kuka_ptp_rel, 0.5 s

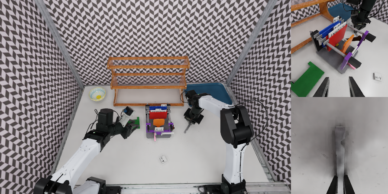R joints 14 120 87 -56 0 52, 382 -210 14, 0 0 -100, -62 -79 0, 10. L joints -14 65 40 -12 35 17, 291 132 172, 47 -72 -50, -79 -60 13, 33. Camera -104 64 875, 64 1 -77, -1 -100 -2

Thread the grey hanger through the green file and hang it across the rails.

R: PTP_REL {A1 -0.63, A2 -3.20, A3 3.43, A4 -6.59, A5 0.01, A6 1.32}
R: GRIP(0.0)
L: GRIP(33.5)
